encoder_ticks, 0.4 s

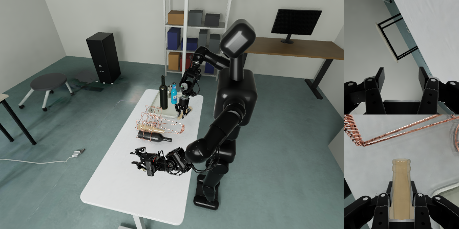R joints 104 -14 -43 94 103 -25 -5, 323 -107 95, 8 18 -98, 95 -31 2, 31. L joints -47 48 7 -72 11 21 -30, 504 382 136, 95 -9 -30, -23 47 -86, 57. Camera 101 954 1020, 21 -74 -64, -96 -27 0
3232,1892,1562,3119,3220,1764,1987,31,1516,2592,2131,1229,2177,2285,1701,57

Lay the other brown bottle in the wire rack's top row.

3317,1851,1532,3202,2911,1923,1892,0,1516,2592,2131,1229,2177,2285,1701,57
